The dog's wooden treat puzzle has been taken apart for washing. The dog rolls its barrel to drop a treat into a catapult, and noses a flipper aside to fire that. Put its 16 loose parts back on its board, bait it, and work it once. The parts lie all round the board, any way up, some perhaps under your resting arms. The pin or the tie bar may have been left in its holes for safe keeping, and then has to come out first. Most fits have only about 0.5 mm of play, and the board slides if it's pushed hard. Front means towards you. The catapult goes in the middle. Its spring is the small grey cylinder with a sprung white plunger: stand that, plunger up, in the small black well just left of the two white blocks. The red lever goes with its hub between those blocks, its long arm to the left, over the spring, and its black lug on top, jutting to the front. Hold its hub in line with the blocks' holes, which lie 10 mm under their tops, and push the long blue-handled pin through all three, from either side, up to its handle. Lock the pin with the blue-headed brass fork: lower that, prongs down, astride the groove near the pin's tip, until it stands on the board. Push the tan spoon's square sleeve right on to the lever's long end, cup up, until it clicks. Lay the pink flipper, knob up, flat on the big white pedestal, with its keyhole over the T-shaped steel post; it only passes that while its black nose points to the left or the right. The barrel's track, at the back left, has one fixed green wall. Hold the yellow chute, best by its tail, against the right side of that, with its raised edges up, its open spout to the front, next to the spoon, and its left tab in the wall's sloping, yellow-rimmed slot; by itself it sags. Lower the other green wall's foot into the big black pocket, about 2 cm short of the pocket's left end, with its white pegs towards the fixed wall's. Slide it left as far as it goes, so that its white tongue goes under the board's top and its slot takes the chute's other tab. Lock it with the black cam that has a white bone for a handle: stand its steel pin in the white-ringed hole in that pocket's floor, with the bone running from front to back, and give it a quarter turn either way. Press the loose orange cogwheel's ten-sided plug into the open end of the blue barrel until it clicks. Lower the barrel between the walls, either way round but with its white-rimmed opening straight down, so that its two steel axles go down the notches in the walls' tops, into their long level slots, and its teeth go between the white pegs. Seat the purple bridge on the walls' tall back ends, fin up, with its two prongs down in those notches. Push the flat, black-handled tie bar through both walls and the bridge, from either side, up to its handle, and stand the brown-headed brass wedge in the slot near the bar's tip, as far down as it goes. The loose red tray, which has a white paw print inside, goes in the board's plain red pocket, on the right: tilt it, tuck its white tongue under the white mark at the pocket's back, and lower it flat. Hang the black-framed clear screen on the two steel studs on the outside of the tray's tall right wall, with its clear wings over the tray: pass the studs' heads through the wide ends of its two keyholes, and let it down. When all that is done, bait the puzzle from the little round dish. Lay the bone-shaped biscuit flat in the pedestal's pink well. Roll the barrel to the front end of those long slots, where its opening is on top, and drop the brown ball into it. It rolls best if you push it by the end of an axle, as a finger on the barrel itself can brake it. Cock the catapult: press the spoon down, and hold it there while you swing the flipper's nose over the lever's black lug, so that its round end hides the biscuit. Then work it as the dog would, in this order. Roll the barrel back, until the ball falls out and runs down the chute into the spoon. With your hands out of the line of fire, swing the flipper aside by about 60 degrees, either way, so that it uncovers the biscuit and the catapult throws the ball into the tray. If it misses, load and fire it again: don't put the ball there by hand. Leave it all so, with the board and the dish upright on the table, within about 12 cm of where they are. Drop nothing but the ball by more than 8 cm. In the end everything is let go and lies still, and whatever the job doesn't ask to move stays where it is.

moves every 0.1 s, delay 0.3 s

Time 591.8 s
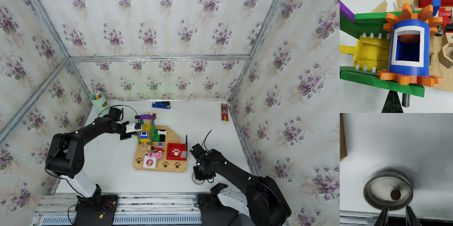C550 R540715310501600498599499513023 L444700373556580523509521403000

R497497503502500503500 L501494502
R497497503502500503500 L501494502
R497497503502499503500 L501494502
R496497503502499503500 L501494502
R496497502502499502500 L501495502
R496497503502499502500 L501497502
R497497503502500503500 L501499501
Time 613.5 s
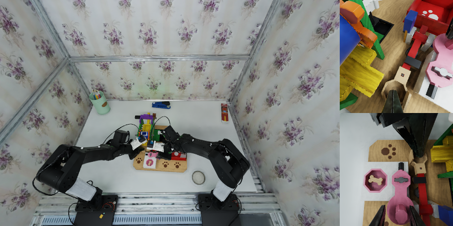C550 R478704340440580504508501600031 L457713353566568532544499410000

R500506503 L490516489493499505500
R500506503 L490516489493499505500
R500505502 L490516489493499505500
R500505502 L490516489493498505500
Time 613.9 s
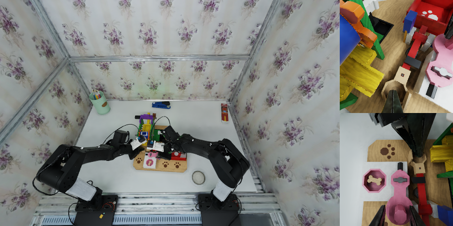C550 R478705340440580505509500600031 L457713353567568532543499410000

R500505501 L490516489493498505500
R500505501 L490516489492498505500
R500505501 L490516489492498505500
R500504501 L490516489492498505500
R500504501 L490516489492498505500
R500504501 L490516489492498505500
R501504501 L490515489493498505500
R500503501 L490516489492498505500
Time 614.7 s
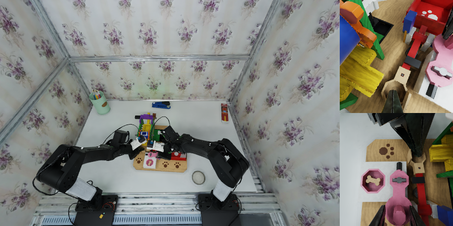C550 R478705340440580505509500600031 L457713353567567532543500410000

R500503501 L490516489492498505500
R500503501 L490516489492498505500
R500503501 L490516489492498505500
R500502501500501499469 L490516489492498505500
R500502501500501499469 L490515489492498505500
R500502501500500499487 L490516489492498505500
R500502501500500499487 L490516489493498505500
R500502501500500499487 L490515489493498505500
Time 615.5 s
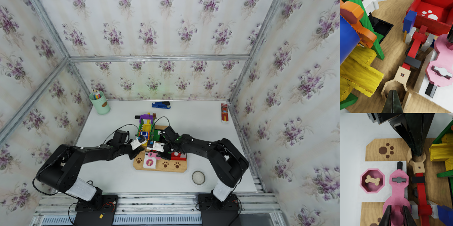C550 R478705340441580506510500600014 L457713353567567532543500410000

R500502501 L490516489492498505500
R500502501 L490516489492498505500
R500502501 L490516489492498505500
L490516489492498505500
L490515489492498505500
L490515489492498505500
L490516489492498505500
L490516489492498505500
R500501499500504500490 L490515489492498505500
R500500498500508500490 L490516489492498505500
R499500495500515500490 L490516489492498505500
R499500494500520500490 L490515489492498505500
R498500493500525501490 L490516489492498505500
R497500492499528501490 L490516489492498505500
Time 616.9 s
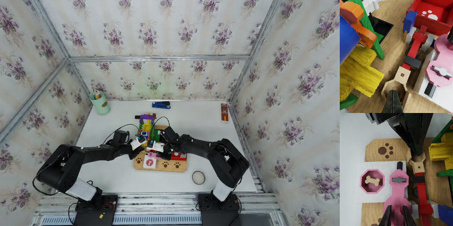C550 R478705340441581508514500599014 L457713353567567532543500410000

R497500492499530501490 L490516489492498505500
R496500492499530501490 L490515489492498505500
R496500493499531502490 L490515489492498505500
R495501493499531503490 L490516489492498505500
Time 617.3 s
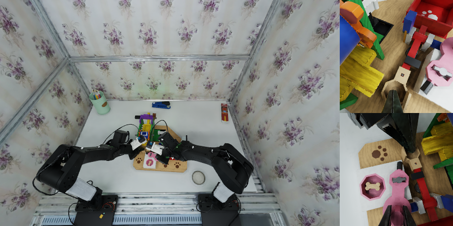C550 R477705337446581523538499593014 L457713353567567532543500410000

R495501494499531503490 L490516489492498505500
R494501495499531503490 L490516489492498505500
R494500496499531503490 L490516489492498505500
R493500496499531502490 L490515489492498505500
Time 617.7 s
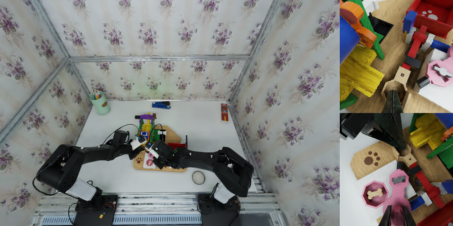C550 R476705335456581538563498578014 L457713353567567532543500410000

R493500496499531502490 L490516489492498505500
R493500497499531503490 L490516489492498505500
R493500498499531503490 L490515489492498505500
R493500498500530503490 L490516489492498505500
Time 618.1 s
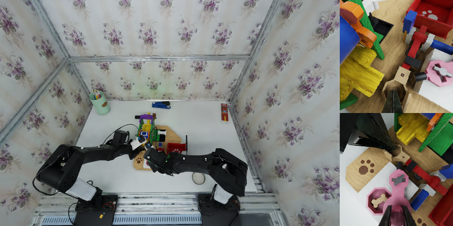C550 R473705333469581550583498556014 L457713353567567532543500410000

R495500500500522503490 L490516489492498505500
R495500500500521503490 L490516489492498505500
R494500500499523503490 L490516489492498505500
R495500500500519502490 L490516489492498505500
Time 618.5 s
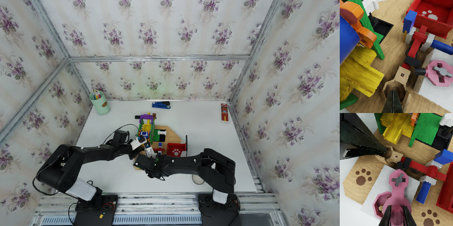C550 R471705332483581557595498531014 L457713353567567532543500410000

R496500500500519503490 L490516489492498505500
R495500501500519503490 L490516489492498505500
R496500501500517502490 L490515489492498505500
R497500501500514502490 L490515489492498505500
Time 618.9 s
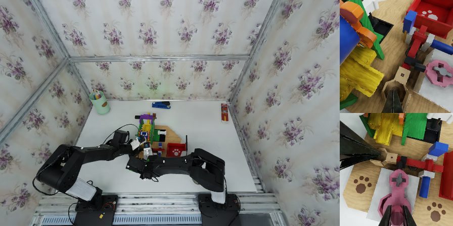C550 R469705332493581559599498514014 L457713353567567532543500410000

R499500501500509503490 L490516489492498505500
R499500501501506503490 L490516489492498505500
R499500501501504502490 L490515489492498505500
L490516489492498505500
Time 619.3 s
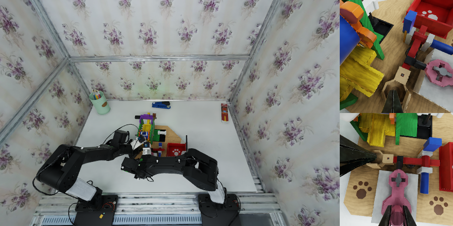C550 R468705332501581559600498501014 L457713353567567532543500410000

L490516489492498505500
L490515489492498505500
L490516489492498505500
L490516489492498505500
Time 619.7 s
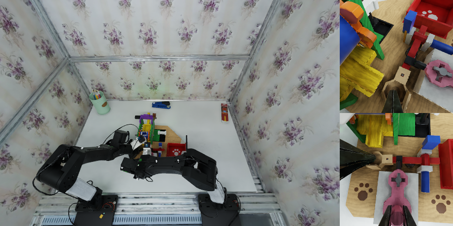C550 R468705332501581559600500498014 L457713353567567532543500410000

L490515489492498505500
L490516489492498505500
L490516489492498505500
L492512492494499503500
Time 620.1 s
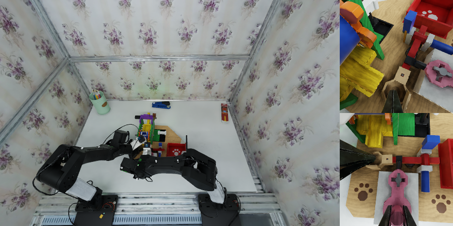C550 R468705332502581559600500498014 L457713353567567532543500410000

L495508494496499502500
L500498500500501499500
L505489506504502497500
L504487505504501497500
L503486505503501498500
R501497501501500500519 L501482505503501499500
R501495501501501501519 L500477504
R501495501501501501516 L497470504502500499500
R501494501 L495465505
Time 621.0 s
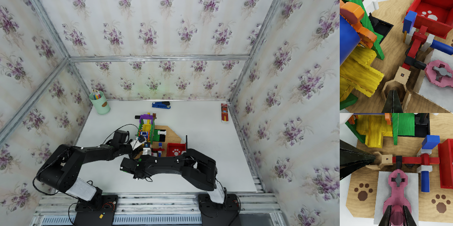C550 R468705332502580559600500497016 L457713352567567531543499410000

R500494501 L487453505503502500500
R500495501 L482443504505504502500
R500496500500500501500 L477432508508510506500
R500498500 L475431508510516509500
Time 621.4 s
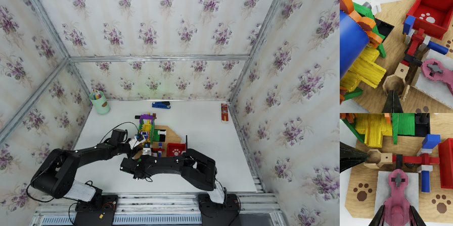C550 R468706332502581559600499497032 L453708352565569531545498411000

R500497500 L472450510510523514500
R500497500 L471469509510529518500
R501497500 L485500507506528516500
R501497500 L498521507505525512500
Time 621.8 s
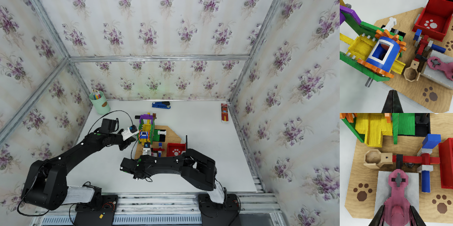C550 R467706332502580559600500497032 L443688360560572535539513409000

R501496500 L510527504504517507500
R501497500 L515521507505511503500
R501497500 L515507508506507500500
R501497500 L511497509507504499500
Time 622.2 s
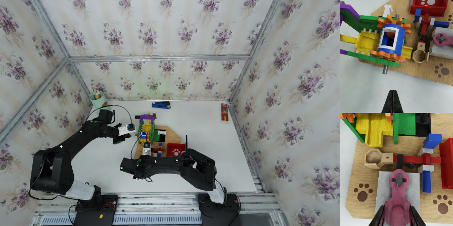C550 R467706332502580559600500497032 L438695362554581522516516403000

R501496499 L507491509507502498500
R501496499 L507490507506502498500
R501496500 L507489506505502497500
R501496500 L507489505505503497500
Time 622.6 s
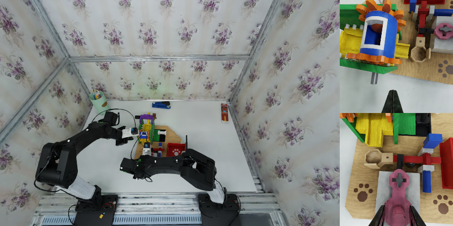C550 R467706332502580559600500497032 L440699362553582521512518402000

R501496499 L507489505505503497500
R501496499 L507489505505502497500
R501496500 L507489505504502497500
R501496500 L507489505504502497500
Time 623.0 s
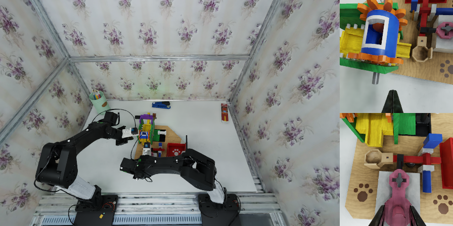C550 R467706332502580559600500497032 L440699363553582521511518402000

R501496499 L507489505504502497500
R501496499 L507489505504502497500
R501496500 L507489505504502497500
R501496500 L507489505504502497500
R501496500 L507489505504502497500
R501496499 L507489505504502497500
R501496499 L507489505504502497500
R501496499 L506490505504502498500
R501496500 L504491504503501498500
R501496500 L503492503503501498500
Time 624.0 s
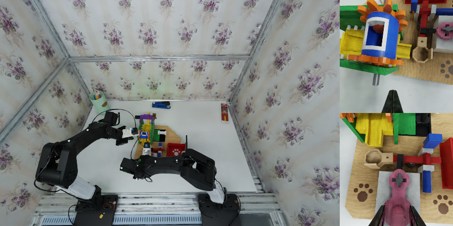C550 R467706332502580559600500497032 L441699363554581522511519402000

R501496499 L502492503502501498500
R501496500 L502492503
R501496500 L502492503
R501496500 L501493503
R501496499 L501493502
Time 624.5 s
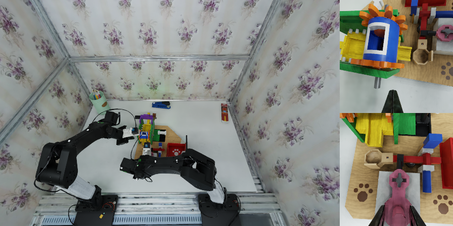C550 R467706332502580559600500497032 L442698363555581522510520402000

R501496500 L501495501
R501496500 L501496501
R501496500 L500496501
R501496500 L503499502
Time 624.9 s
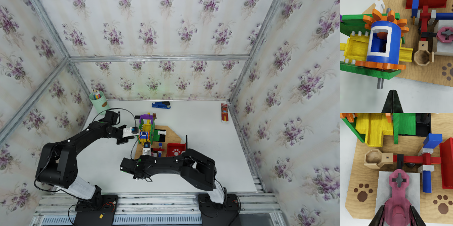C550 R467706332502580559600500497032 L442697364555580522510521403000

R501496500 L506502503501501499500
R501496500 L509503505502501499500
R501496500 L510504506502501499500
R501496499 L506505509
R500496499 L502504512
R500496499 L500503514
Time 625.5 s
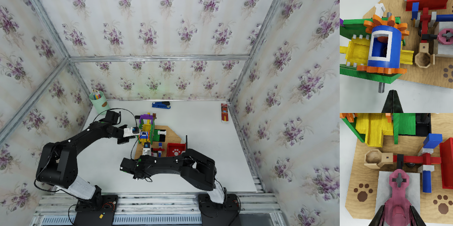C550 R467706332502580559600500497032 L444697365556579523508523403000

R500497500 L500500516
R500496500 L500500515
R500496500 L500501514
R500496500 L500502513
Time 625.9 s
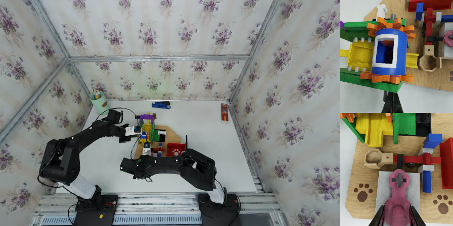C550 R467706332502580559600500497032 L445698368556579523507523403000

R500496500 L499502513
R500497499 L499502513
R500496499 L498502513
R500497500 L498502514
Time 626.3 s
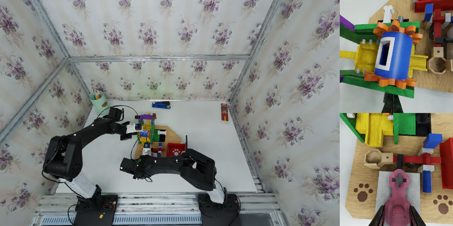C550 R467706332502580559600500497032 L446698372556579524507524403000

R501498500 L498502514
L499502514
L498502513
L498502513
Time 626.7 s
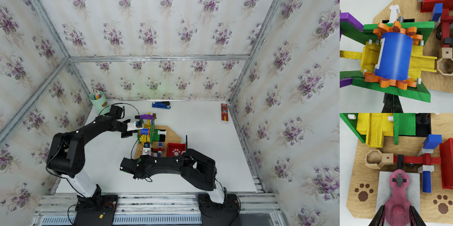C550 R467706332501580559600500497032 L446698376556579524508523403000

L498502514
L499502514
L499502514
L499502513
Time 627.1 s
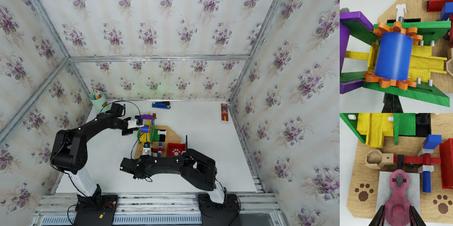C550 R467705332501580560600501497032 L447698380556579524508523403000

L498501512
L498502508
L498502508
L499502509
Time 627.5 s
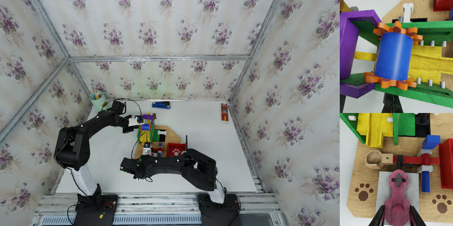C550 R468705332501580560600501497032 L447698383556580524508523403000

L499502509
L498502507
L498502503
L498502500
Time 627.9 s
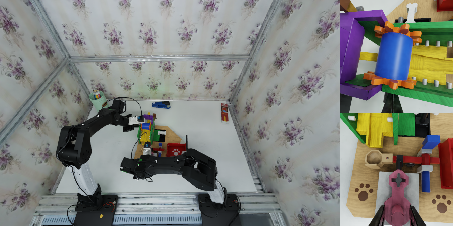C550 R468705332501580560600501497032 L447698386556580524508523403000

L498502497
L498503497
L498503498
L498503498
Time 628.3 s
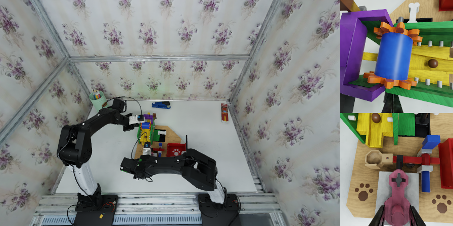C550 R468705332501580560600501497032 L447698386556580524508523403000

L498503498
L498503498
L498503498
L498503498
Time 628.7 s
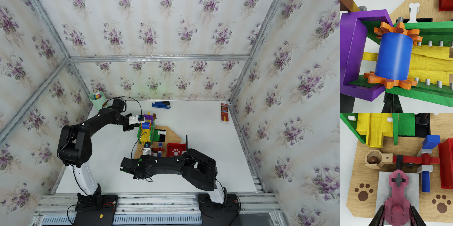C550 R468705332501580560600501497032 L447698386556580524508523403000

L498502498
L498502498
L498501499
hold
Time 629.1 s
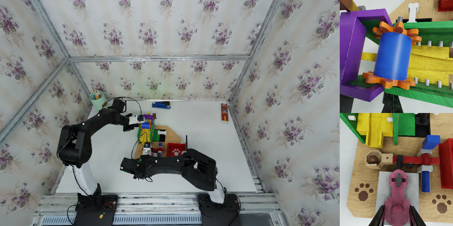C550 R468705332501580560600501497032 L447698386557579523508523403000

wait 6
L495494497
L490488494
R500500500500500500468 L480476488499498500540
R500500500500500500468 L473465482499497499540
R500500500500500500487 L466460474492486496540
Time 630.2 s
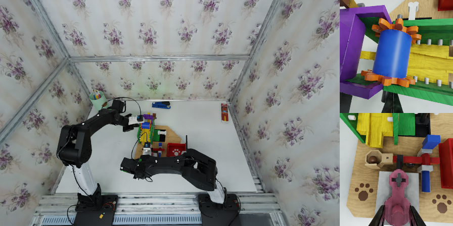C550 R468705332501580559600501497032 L445698385556579523508522403000

R500500500500500500487 L461462468485476494521
R500500500500500500487 L462470461477467491514
L464478457473462489500
L469483455471460487500
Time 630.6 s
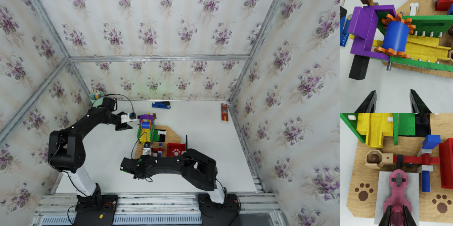C550 R468705332501580559600501497014 L434686381555579529520521404056

L472484455471459487500
L475485455471458486500
L477487454472457486500
L480490454472458485500
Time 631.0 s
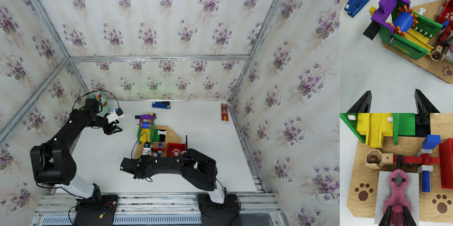C550 R468705332501580559600501497014 L421679370551580532556497418059

L482492454473459485500
L487494459476463487500
L490496463478467488500
L496498474484478491500
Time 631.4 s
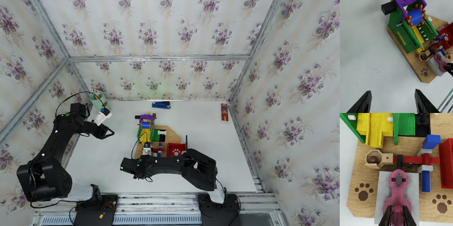C550 R468705332501580559600501497014 L413674358547581535583473451059

L498501484489486495500
L501503491492493497500
L501503494495496498500
L501502495496498499500
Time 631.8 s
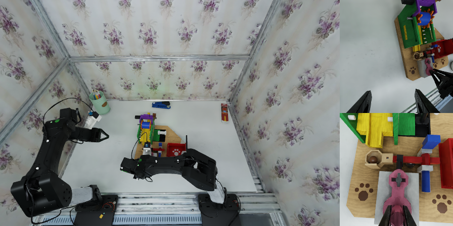C550 R468705332501580559600501497014 L410672350546582535589460478059

L501502496497498500500
L501502496497499500500
L501502496497499500500
L501502496
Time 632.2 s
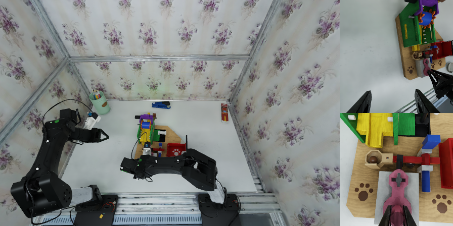C550 R468705332501580559600501497014 L410672349546582534589458481059

L501502497
L501502497
L501502496
L501502496
L501502497
L501502496
L501502496
L501502496
L501502496
L501502497
L501502497
L500501498
L499501498
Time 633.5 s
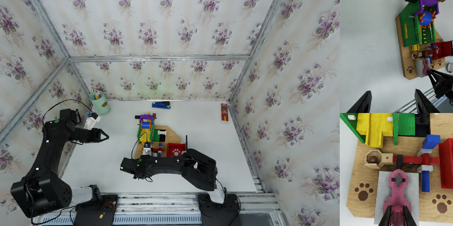C550 R468705332501580559600501497014 L411672349546582534589458482059

hold
hold
hold
hold
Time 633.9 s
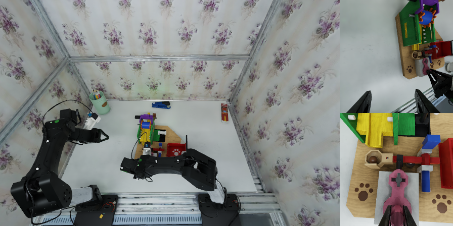C550 R468705332501580559600501497014 L411672349546582533589457482059

R502500500500495500490
R504499501499489501490
R507499501499481500490
R507499500500474499490
R507500501500469498490
R508500502501466497490
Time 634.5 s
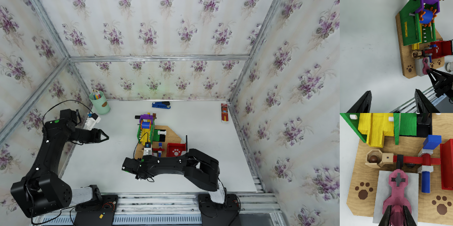C550 R469705332495581559600503505014 L411672348546583533589457483059

R507499504502464497490
R507499504502463497490
R506499506502463497490
R506499506502463498490
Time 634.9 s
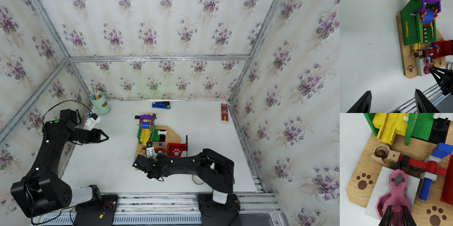C550 R472705332477581555594504534014 L410672348545583533589458483059

R505500506502465498490
R504500506502467498490
R503500505502470498490
R502500505502473499490
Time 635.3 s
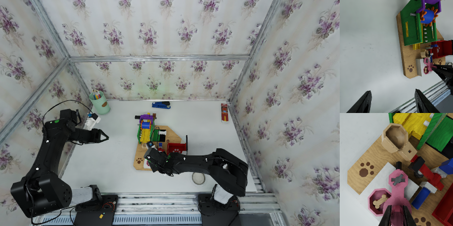C550 R475705334460581544577503564014 L410672348545583533589458483059

R500500503502479500490
R500500502502483500490
R499500501502489500490
R498500500502493500490
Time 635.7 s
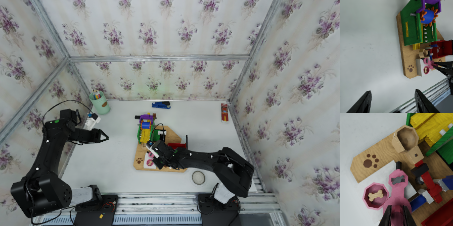C550 R477705336452581533559503580014 L410672348545583533589458483059

R498500500501495501490
R498500500500497501490
R498500500500497501490
R498500499
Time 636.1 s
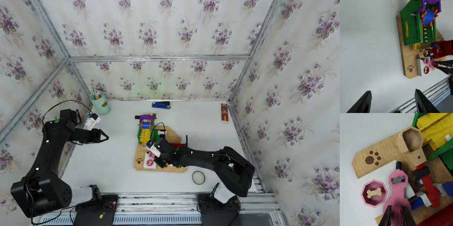C550 R477705336450581531553501585014 L410672348545583533589458483059

R497500499
R498500499
R498500499
R497500499
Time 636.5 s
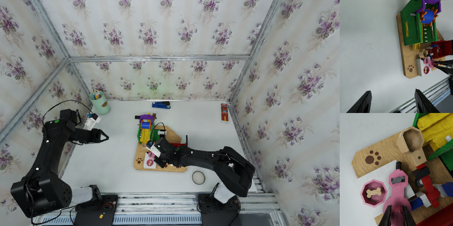C550 R477705336450581530553500585014 L410672348545583533589458483059

R498500499
R497500499
R498500499
R497500499
R497500499
R498500499
R497500499
R498500499
R497500499
R497500499
R498500499
R497500499
R497500499
R497500499
R498500499
R499500500500499501517
R500500500500500500517
R500500500500500500514
hold
R504490498
R509481494
R519465494500501501530
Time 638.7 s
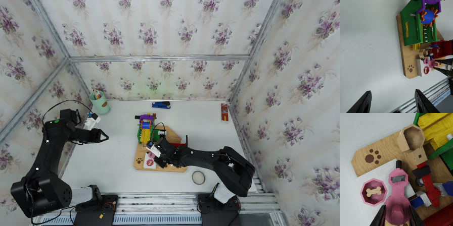C550 R477706336451582530553500585030 L410672348545583533589458483059

R527454496499502500530
R541452510495507498516
R549452523492510496500
R560459529488513496500
